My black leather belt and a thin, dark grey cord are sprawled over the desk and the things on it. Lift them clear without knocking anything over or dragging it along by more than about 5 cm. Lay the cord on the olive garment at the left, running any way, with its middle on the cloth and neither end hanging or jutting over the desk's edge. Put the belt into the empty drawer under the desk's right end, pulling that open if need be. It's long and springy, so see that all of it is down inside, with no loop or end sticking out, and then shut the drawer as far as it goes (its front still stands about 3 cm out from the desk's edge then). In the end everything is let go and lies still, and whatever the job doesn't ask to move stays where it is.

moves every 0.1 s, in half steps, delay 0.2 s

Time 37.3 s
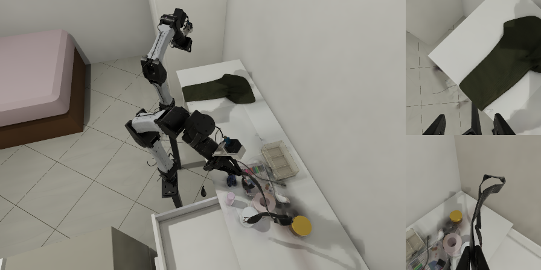C556 R530646312577540450445501416008 L476685527524587543588500452050

R433414455472526476493
R424418441474532477493
R437420458473524479493
R438424460473524481493
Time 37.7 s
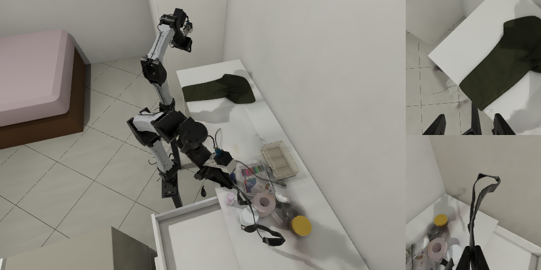C556 R522645302569539440434501425008 L476685527524587543588500452050

R433426455473524483493
R421424445470530484493
R436422462470524484493
R439422466470522484493
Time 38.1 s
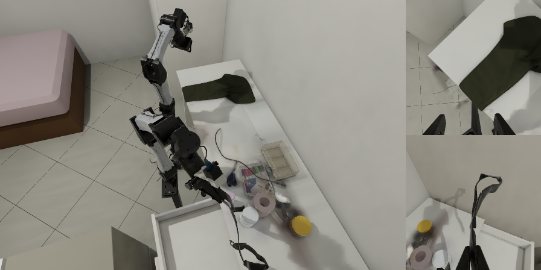C556 R515646291560539430424500435008 L476685527524587543588500452050

R432422463470524486493
R415424452470528488493
R431424467470522488493
R432422471467520490493
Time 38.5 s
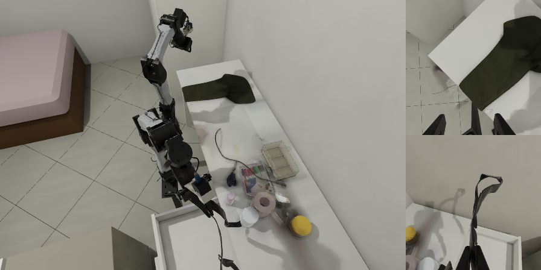C556 R507647282551539423417500445008 L476685527524587543588500452050

R430420471467522492493
R421420463467526492493
R436420472467522492493
R443418479467518494493
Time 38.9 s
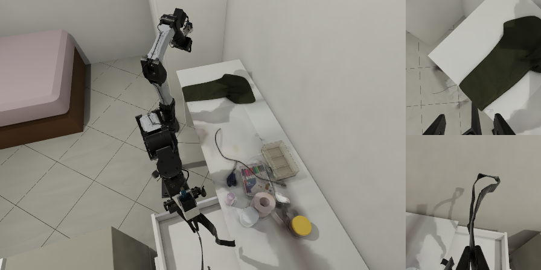C556 R497648273540540418410499456008 L476685527524587543588500452050

R447412488465516493493
R445410490464516495493
R452408493464516495493
R458408498464514495493
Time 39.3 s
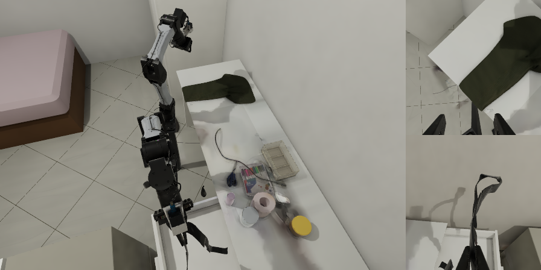C556 R490650266532541415407499464008 L476685527524587543588500452050

R461404503464512495493
R460400507462512495493
R462398507462512495493
R464398508462512495493
